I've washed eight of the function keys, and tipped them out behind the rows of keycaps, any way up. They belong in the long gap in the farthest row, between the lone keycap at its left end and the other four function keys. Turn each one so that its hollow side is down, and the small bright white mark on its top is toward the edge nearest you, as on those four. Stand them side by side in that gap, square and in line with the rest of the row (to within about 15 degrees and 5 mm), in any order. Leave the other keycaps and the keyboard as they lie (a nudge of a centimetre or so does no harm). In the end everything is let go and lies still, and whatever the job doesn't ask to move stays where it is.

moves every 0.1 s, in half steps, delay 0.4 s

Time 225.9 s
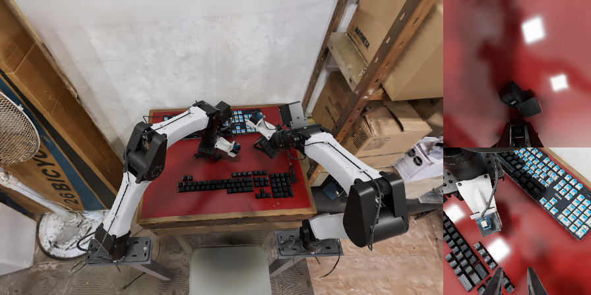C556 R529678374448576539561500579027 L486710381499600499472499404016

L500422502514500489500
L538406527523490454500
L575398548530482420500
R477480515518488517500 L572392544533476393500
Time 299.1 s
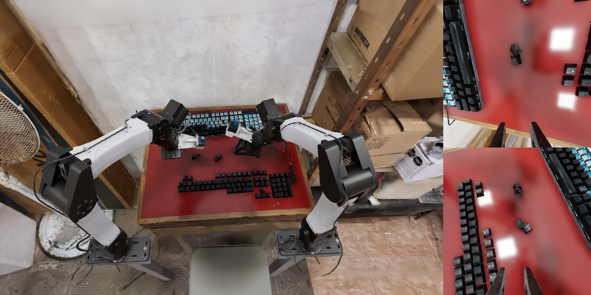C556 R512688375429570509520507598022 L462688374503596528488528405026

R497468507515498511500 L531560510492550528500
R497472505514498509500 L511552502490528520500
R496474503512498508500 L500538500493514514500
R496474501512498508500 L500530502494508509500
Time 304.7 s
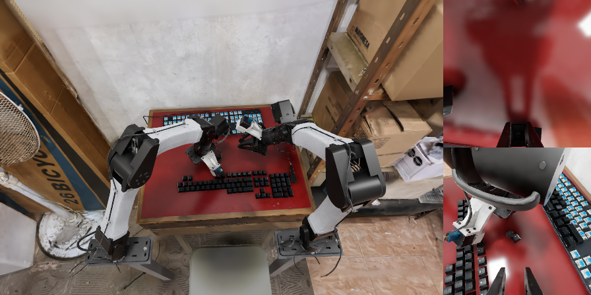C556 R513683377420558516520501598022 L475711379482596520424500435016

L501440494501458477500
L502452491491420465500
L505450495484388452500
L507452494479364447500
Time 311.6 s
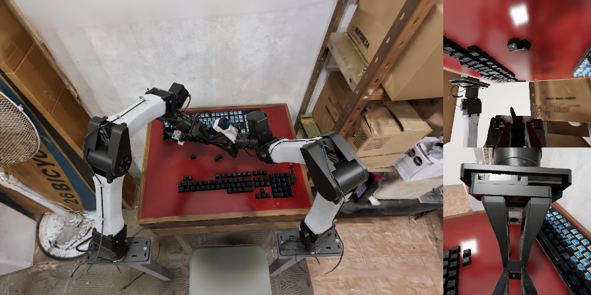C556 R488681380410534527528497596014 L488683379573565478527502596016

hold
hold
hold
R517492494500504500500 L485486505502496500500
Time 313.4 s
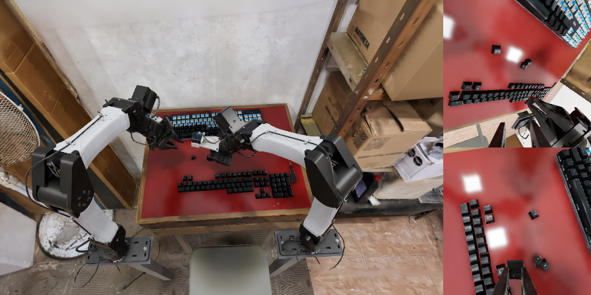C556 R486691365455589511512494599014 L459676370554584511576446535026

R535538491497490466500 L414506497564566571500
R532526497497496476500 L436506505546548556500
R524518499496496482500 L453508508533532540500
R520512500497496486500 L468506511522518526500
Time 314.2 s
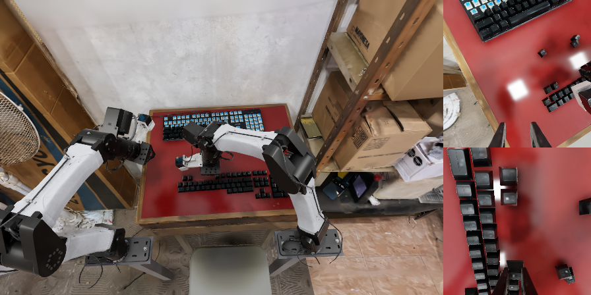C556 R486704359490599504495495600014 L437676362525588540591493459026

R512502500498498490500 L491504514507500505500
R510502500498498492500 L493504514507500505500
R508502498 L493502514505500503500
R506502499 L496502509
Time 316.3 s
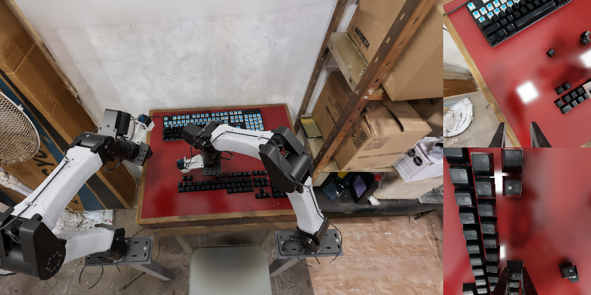C556 R488706359496600503492497600014 L435676364522587544590499456026

R500512498498500498500
R502512498
R502516498497500496500
R502512498
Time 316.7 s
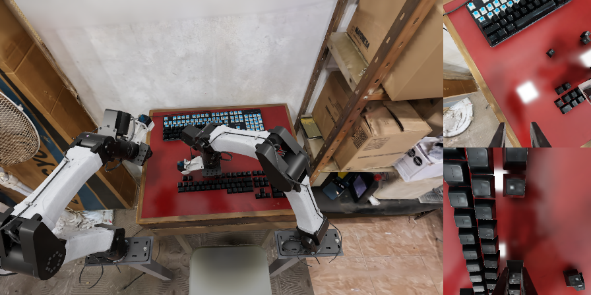C556 R488708359498600502491498600014 L435676364522587544590499456026

R502508498
hold
hold
R500502500500500500514
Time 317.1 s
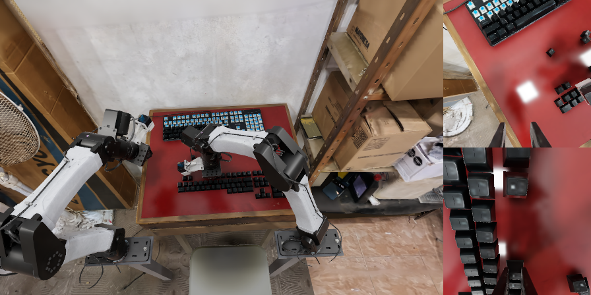C556 R488710359499600501491499600014 L435676364522587543590499456026

R500502500500500500507
hold
hold
hold
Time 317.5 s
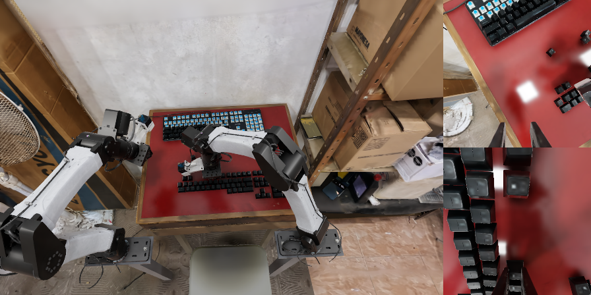C556 R488710359499600501491499600019 L435676364522587543590499456026

hold
hold
R498482502503500504500
R499462504506500509500
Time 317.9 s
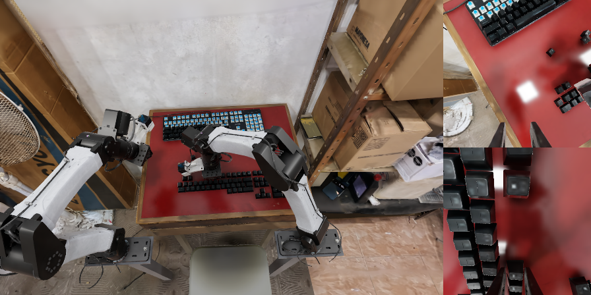C556 R488710359499600501491499600022 L435676364522587543590499456026

R499452504506500511500
R499440504509500512500
R487428507500502531500 L514508507491484496500
R479420508492504549500 L525516513480470490500
R501414524488512568500 L557530527465452487500
R520406539488518580500 L576530541458440484500
R538402547494518589500 L592536550457430489500
R538398555501516596500 L594544548454422495500
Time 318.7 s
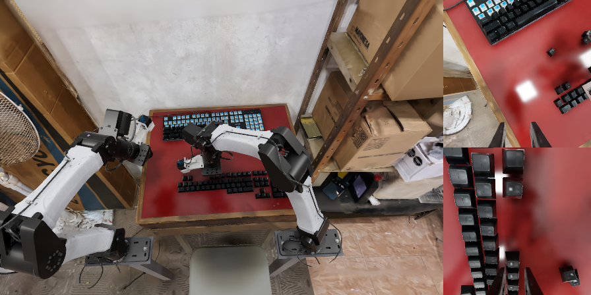C556 R488703360490599501492498600022 L437679364520590539592496460026

R541406551511512594500 L592554548458420503500
R545410550519510590500 L592560548461420508500
R543426538520508576500 L576564543471432510500
R539436533521506561500 L565566540480444510500
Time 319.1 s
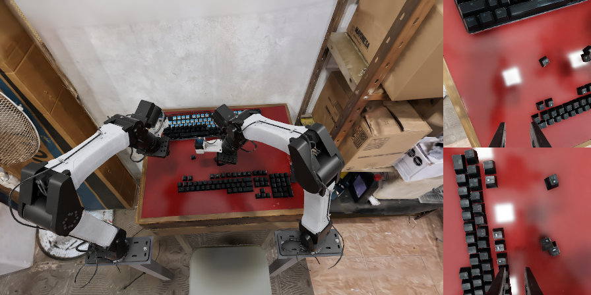C556 R499694368456590500509504600022 L452687371516596521598486488026

R522446520520500545500 L530556518484464511500
R510454510517498533500 L507544503486478511500
R501458504515496525500 L493526493490486510500
R498464500512496520500 L491514494493492507500
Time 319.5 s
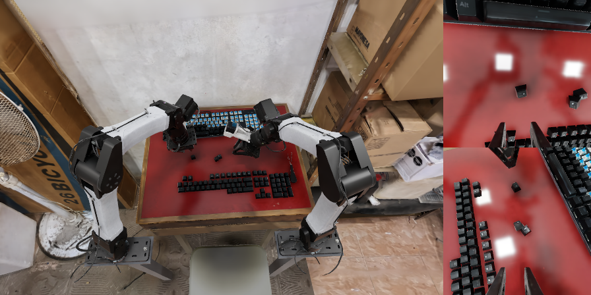C556 R512689376430570511521506598022 L469699379508599508597490521026

R496466499511496514500 L492506500497496507500
R493468497509496512500 L492502500497498505500
R493470495508496511500 L494502499
R493470495508496511500 L494502499
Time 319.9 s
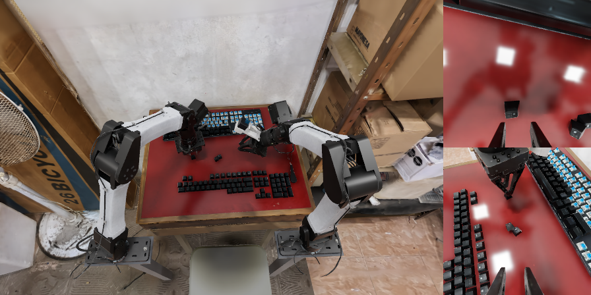C556 R514687377423562514522505597022 L470706380505600503595495529026

R495472495508496509500 L496502499
R495476497507496507500 L496500499
R498484498505498505500 L496500499
R498494498 L496498499
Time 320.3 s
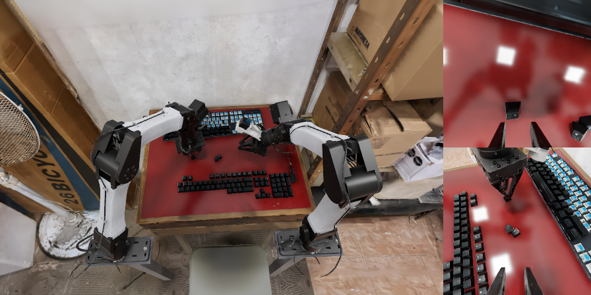C556 R514686378422561515521504598022 L470706380504600503595495530026

hold
hold
hold
hold
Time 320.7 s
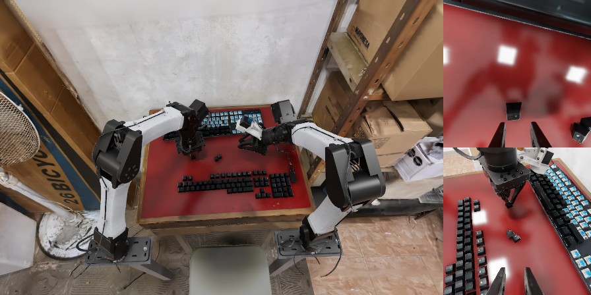C556 R513683377420557516520501598022 L470706379503600502595496530026

hold
L498508502500498500500
L496516503496498503500
L498518502
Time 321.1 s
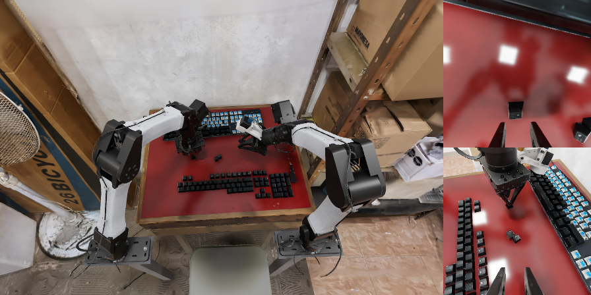C556 R513683377420557515520501598022 L470706379502600502595497530026

L498514502
L498510500
L498508500498500500500
L498512500
L498516502
L498512502
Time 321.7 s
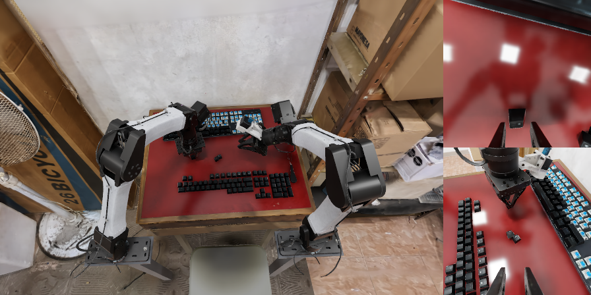C556 R513683377420557515520501598022 L470709379501600500595499531026

L499506504
L501502504
L501502504
L499502504
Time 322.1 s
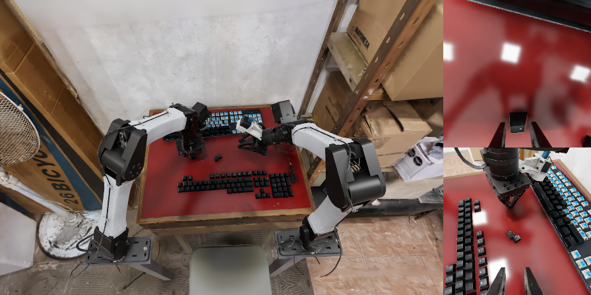C556 R513683377420557515520501598022 L469710379500600499595500531026

L501502504
L501502504
hold
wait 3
L499502496
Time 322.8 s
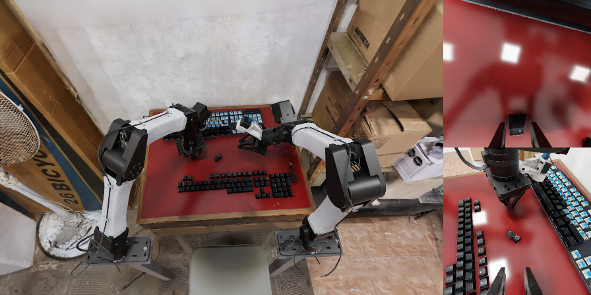C556 R513683377420557515520501598022 L470710380501600499595500531026

L499502496
L499502496498500500495
L499502496498500500495
L499502496498500500494
L499502496498500500494
L499502496498500500494
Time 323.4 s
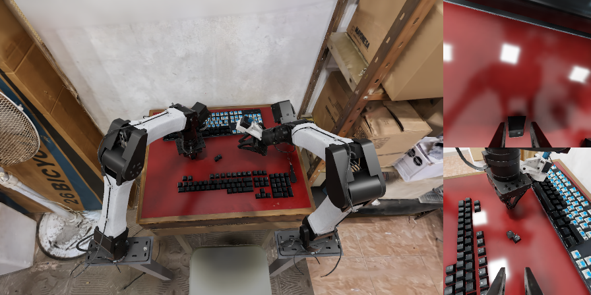C556 R513683377420557515520501598022 L470711380501600500595499531024

L500502498498500500494
L500502498498500500494
L500500498498500500494
L500500498498500500495
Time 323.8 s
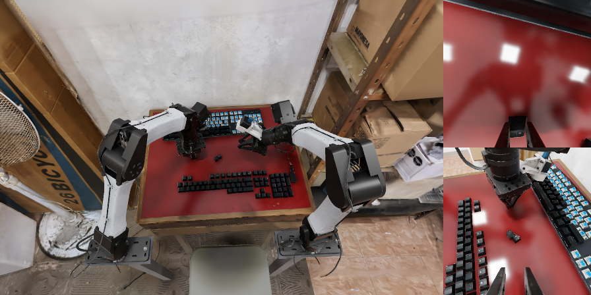C556 R513683377420557516520501598022 L469711380501600500595499531016

L500502498498500500495
L500482498504500499507
L500462498507500496500
L500452498509500494500
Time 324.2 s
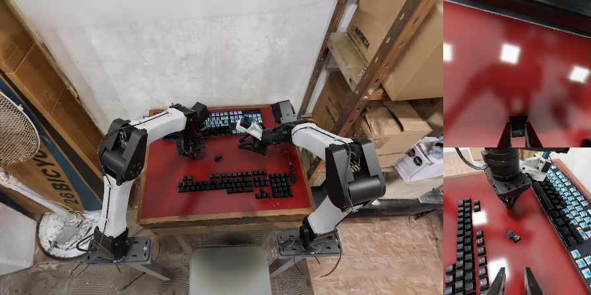C556 R513683377420557516520501598022 L469711380501600500595499531014

L500440498511500494500
L503430495513536493500
L506428489513570495500
L511434473514604499500
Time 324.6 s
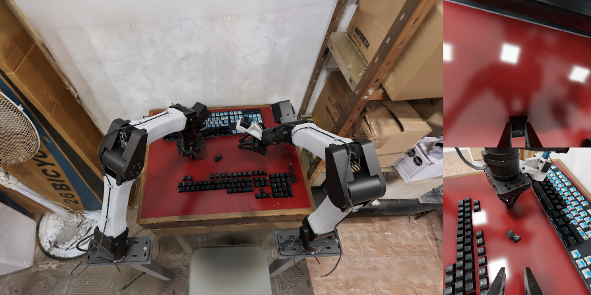C556 R513683377420557516520501598022 L469710379501600499595500531014

L516442460515626501500
L518450449516640501500
L522454448516648501500
L523460452520650500500
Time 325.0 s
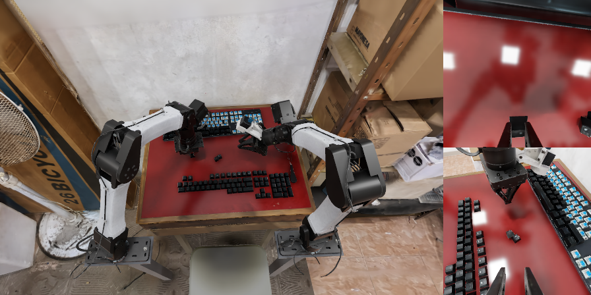C556 R513683377420557516520501598022 L469704377502600502600498501014

L526464458522650497500
L528472459524644497500
L532476465524640495500
L529486474523612493500
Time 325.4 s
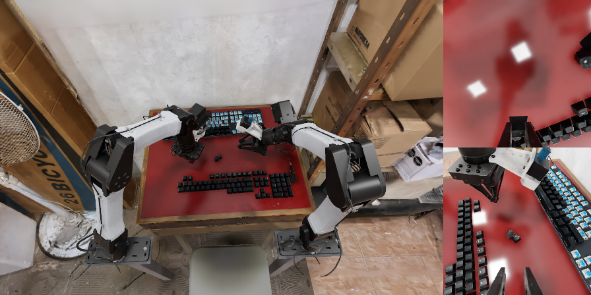C556 R513683377420557516520501598022 L470701368502600501583499444014

L526494478521586492500
L518500490515552493500
L516502499509530496500
L516496509509516494500
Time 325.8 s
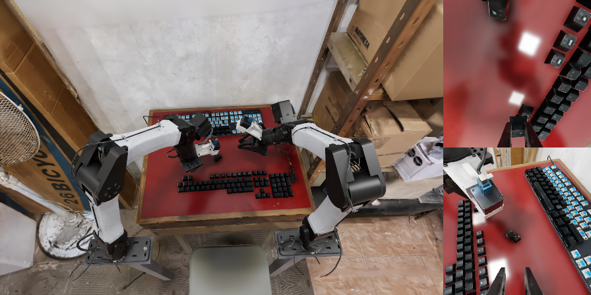C556 R513683377420557516520501598022 L471702359502600502526501403014

L516498509507510496500
L514498507507506496500
L514498507507506496500
L514494507507504494500
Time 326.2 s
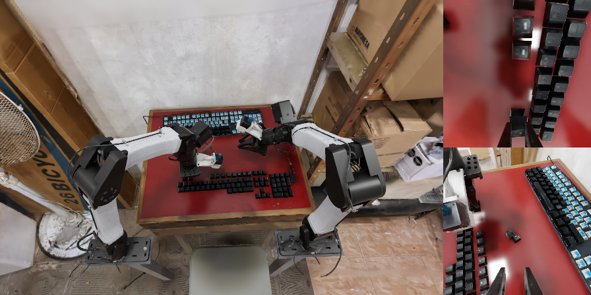C556 R513683377420557516520501598022 L471704357503600502511502401014

L514494507507504494500
L513494505507504496500
L513494505507504496500
L509494506505504497500
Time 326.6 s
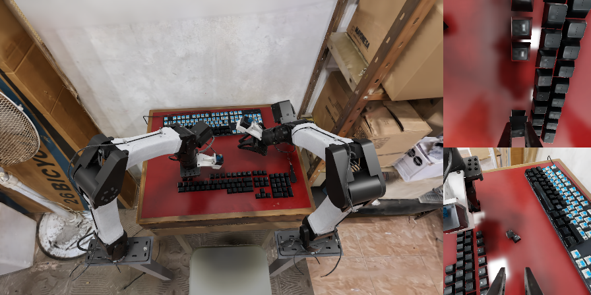C556 R513683377420557516520501598022 L471705357503600502510502401014

L505494505
L503494505
L502494502
L500494502
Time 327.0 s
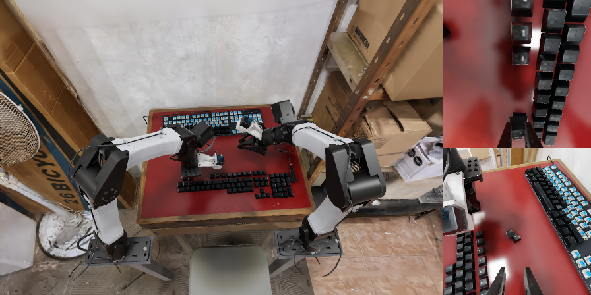C556 R513683377420557516520501598022 L473705357504600504508504400014

L500494502
L500494502
L500494500
L500496500
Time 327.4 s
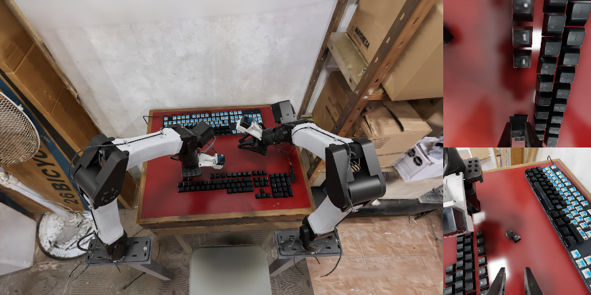C556 R513683377420557516520501598022 L473705358504600505508505400014

L500496500
L500496500
L500496500
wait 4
L500512498496500503500
L502524498495500505500
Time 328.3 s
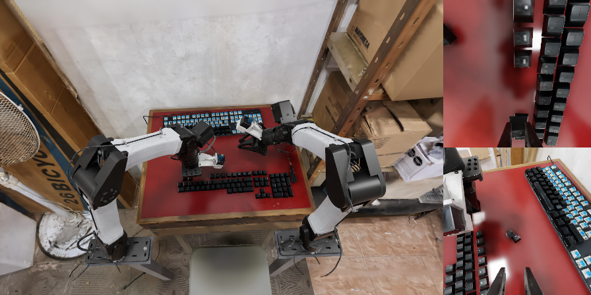C556 R513683377420557516520501598022 L473704358504600505508505400014

L502524498495498505500
L502526498493498506500
L502528498493500506500
L502530498493500506500
L500530498493498506500
L500530498493498506500
L500532498493498506500
L500532498491498508500
L500528500493498506500
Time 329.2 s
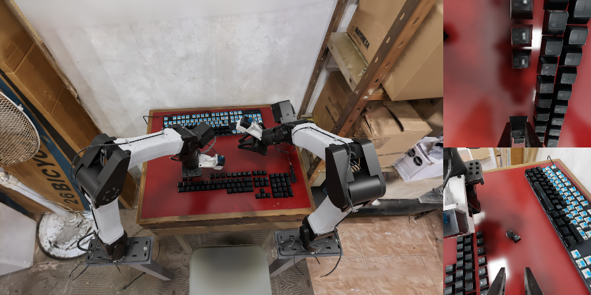C556 R513683377420557516520501598022 L473706357503600504508503400014

L500524500495498505500
L502516502
L502514502
L502514502
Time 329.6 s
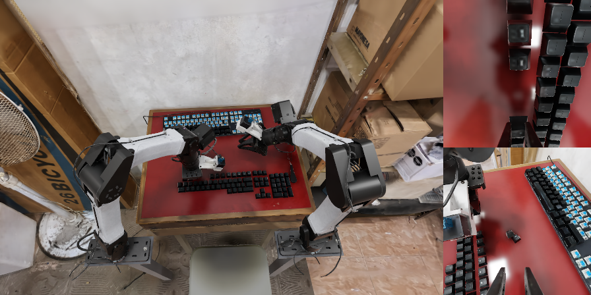C556 R513683377420557516520501598022 L472709357501600501508501400014

L502514502
L502512502
L502508502
hold
hold
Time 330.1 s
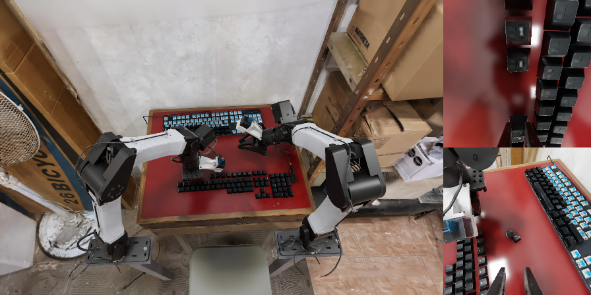C556 R513683377420557516520501598022 L472710357500600500508500400014

hold
L500502500500500500514
L500502500500500500506
hold
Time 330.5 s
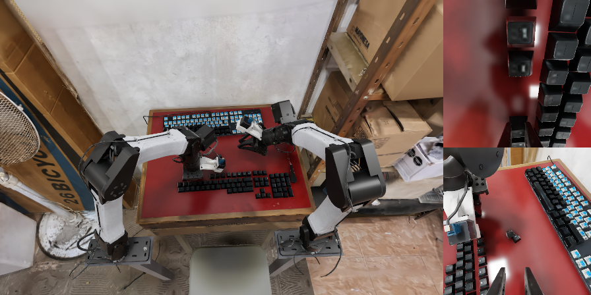C556 R513683377420557516520501598022 L472710357499600500509500400014

hold
hold
hold
hold
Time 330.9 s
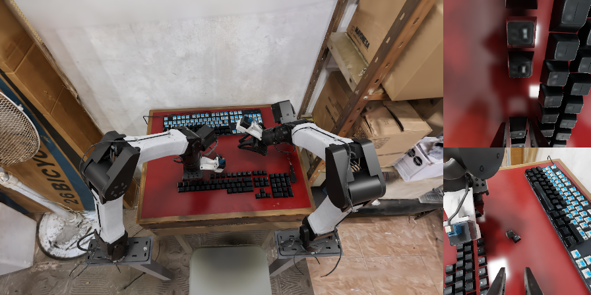C556 R513683377420557516520501598022 L472711357499600500509500400021

R512500500496510493500 L500480502503500495500
R524500499493522487500 L501460504509500492500
R536496497492530483500 L501450504512500489500
R542494493492536481500 L499440504514500487500
R534498495493530485500 L531434522514496467500
R528502496493524487500 L563432538513492446500
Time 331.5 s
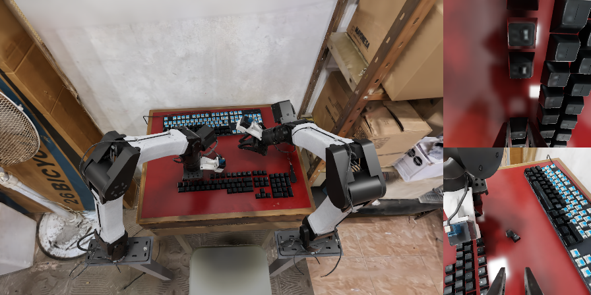C556 R515682377422560519525501597022 L473710357500600501509501400021

R518508500492518491500 L589428563517488423500
R514510499494514493500 L599416586523484405500
R510508500495508495500 L595420593528488398500
R506506501497506496500 L592424591530492396500
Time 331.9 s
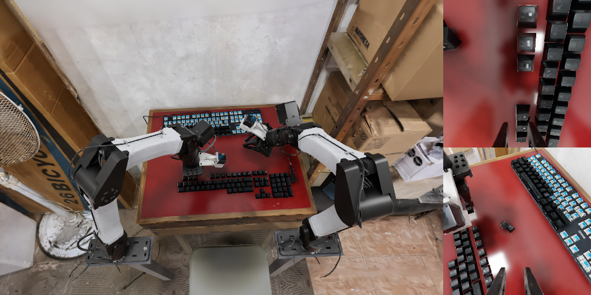C556 R520680376429565528537500593022 L478702361515599508511506401021

R502502502 L571462569524496417500
R503502504 L552490553519500435500
L532514528510502459500
L517532513499502478500
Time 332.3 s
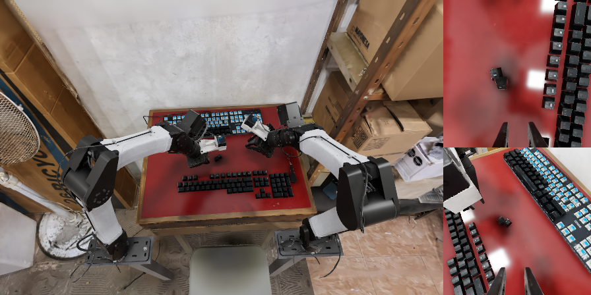C556 R521681376432567530541501591022 L487698371548586518523508403021

L511520506500502488500
L507506507502502489500
L505498505502502491500
L503498504501502494500
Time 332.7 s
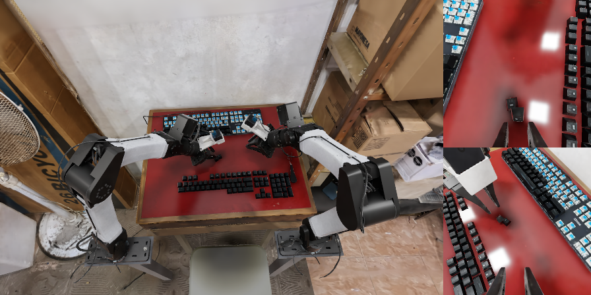C556 R521681376433568530542501591022 L491702376564574522527505404021

L502500502501502494500
L502498502501502494500
L502496502501502494500
L502496502501502494500
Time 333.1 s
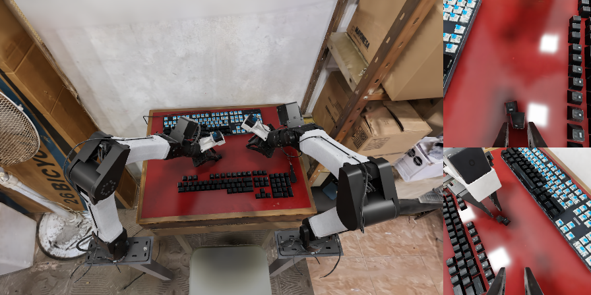C556 R522681376433568530542501591022 L492703376565573522527505404021

hold
hold
hold
hold
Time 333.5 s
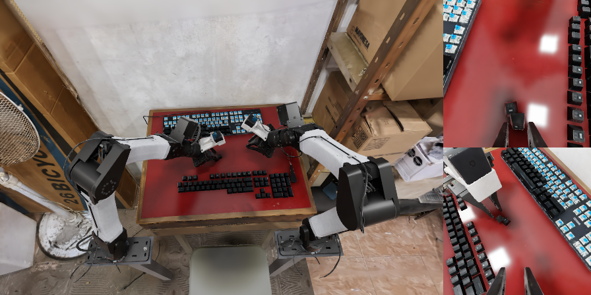C556 R522681376433568530542501591022 L493703376566572522526505404021

hold
hold
L498512500498500502500
L500522502496500503500
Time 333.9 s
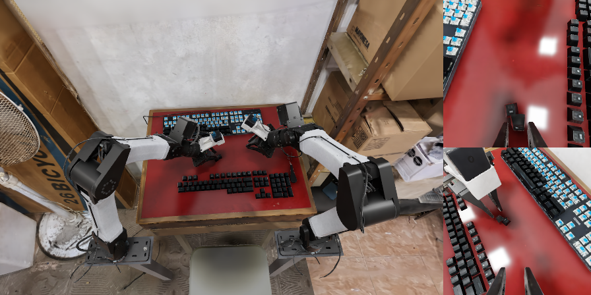C556 R522681376433568530542501591022 L493702377567571522526505404021

L500522502
L501514504
L503504505500500500500
L503502505500500500500
L503506504
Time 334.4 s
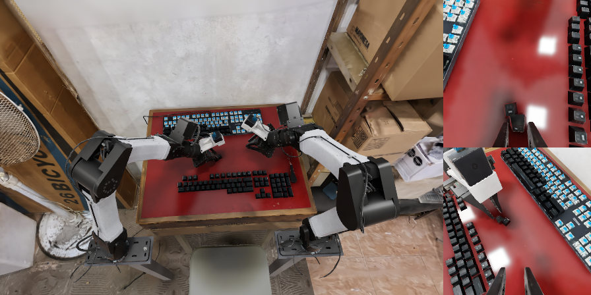C556 R522681376433568531542501591022 L493706376566572520526503403021

L503504505498500502500
L503504505
L503504505
L504504507498500502500
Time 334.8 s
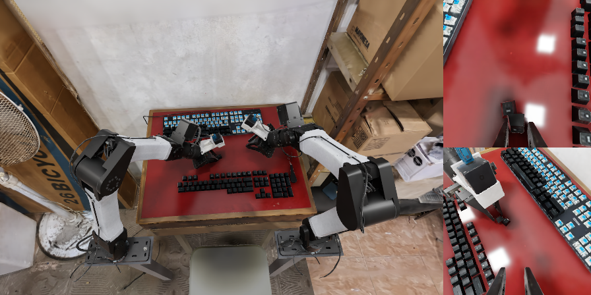C556 R522681376433568531542501591022 L492708376566573519526502403021

L504502507
L506498509
L506492509
L506490509
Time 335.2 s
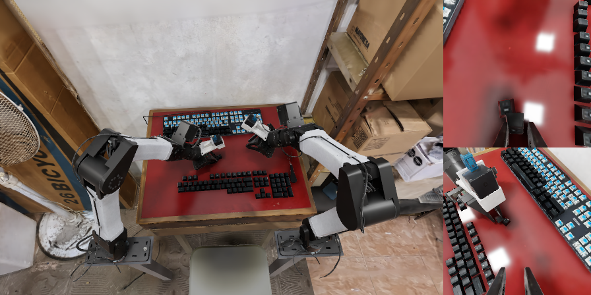C556 R522681376433568531542501591022 L492710376565574518526500403021

L504490509
L506490509
L503492505
hold
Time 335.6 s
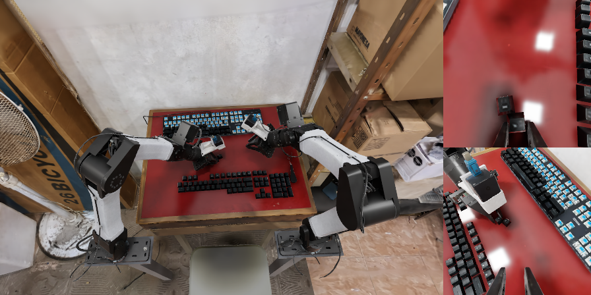C556 R522681376433568531542501591022 L492711376565574518526500403021

hold
hold
hold
hold
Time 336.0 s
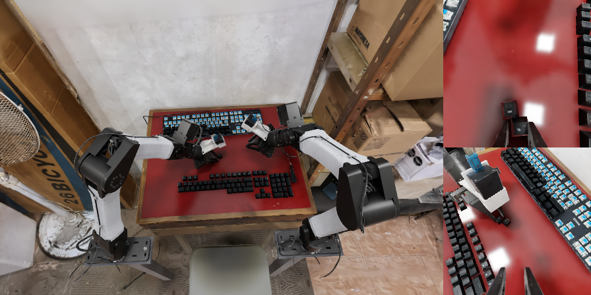C556 R522681376433568531542501591022 L493709377565573518526501403021

hold
L500500502502500500495
L500500502500500500495
L500500502500500500494
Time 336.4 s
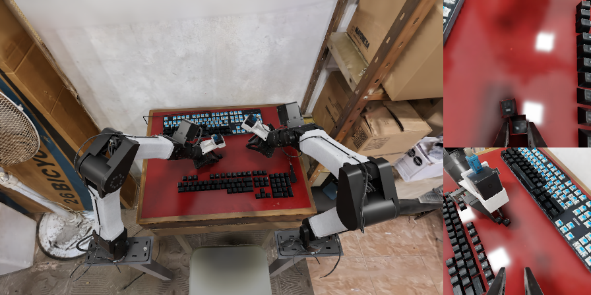C556 R522681376433568531542501591022 L493710376565574518526500403021

L500500502500500500494
L500500502500500500494
L500500500500500500495
L500500500500500500495
L500500500500500500495
